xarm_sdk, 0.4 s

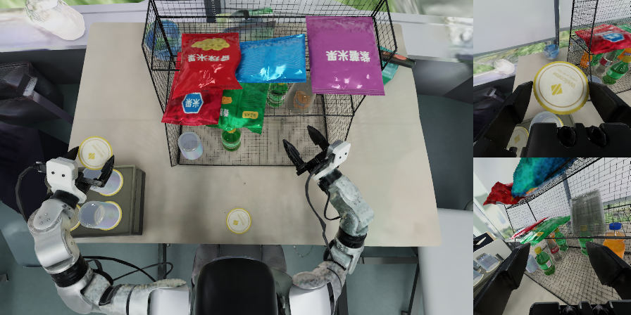R 348 -152 239, 84 54 2, 51 -78 -36, 81. L 311 326 256, 91 -22 -35, -26 -96 -8, 78. Camera 136 -3 843, 26 0 -96, -3 -100 -1
right.set_servo_cartesian([348.1, -151.7, 238.9, -87.2, -68.8, -60.1])
right.set_gripper_position(845)
left.set_servo_cartesian([311.2, 326.1, 256.4, -166.6, -68.7, -27.6])
left.set_gripper_position(812)

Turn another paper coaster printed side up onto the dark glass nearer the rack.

right.set_servo_cartesian([364.9, -165.2, 239.5, -87.7, -77.7, -69.9])
right.set_gripper_position(850)
left.set_servo_cartesian([296.2, 388.8, 236.4, -174.8, -63.4, -9.7])
left.set_gripper_position(678)
